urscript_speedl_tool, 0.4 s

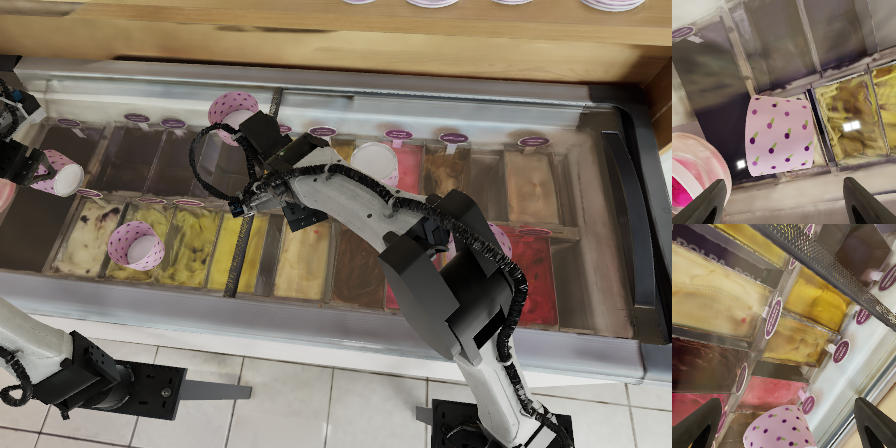R -106 640 353, -11 91 39, -34 -41 85, 94. L -610 598 403, -3 96 29, 90 15 -41, 83. Camera 730, -5 91 41, 100 5 0

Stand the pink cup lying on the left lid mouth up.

speedl(in_tool([-0.105, -0.004, 0.005, 0.18, -0.41, -0.34]), a=5) # right
rq_move(1) # right
speedl(in_tool([0.000, 0.000, 0.000, 0.00, 0.00, 0.00]), a=5) # left
rq_move(30) # left
